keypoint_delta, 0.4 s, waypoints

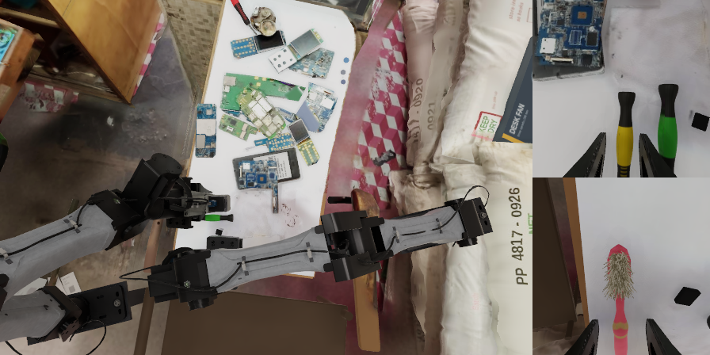R -69 829 20, 14 97 22, 3 -23 97, 43. L -123 801 133, 56 81 18, 2 21 -98, 31. Camera 829, 1 97 23, 100 -1 0

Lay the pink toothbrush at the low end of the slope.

R522437500473502493477502502 L473442497523483520520467525
